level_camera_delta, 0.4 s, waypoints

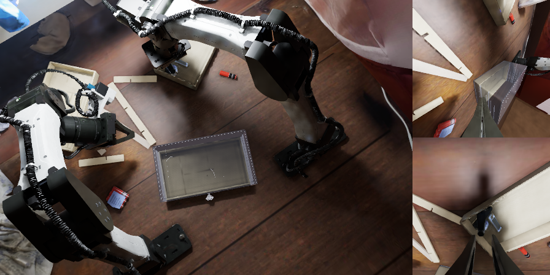R -99 792 362, -5 99 10, 84 -1 54, 26. L -186 757 150, 70 71 7, 71 -70 8, 0. Camera 856, 0 98 19, 100 0 0

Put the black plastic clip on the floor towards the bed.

R496538503501503501501 L500500500
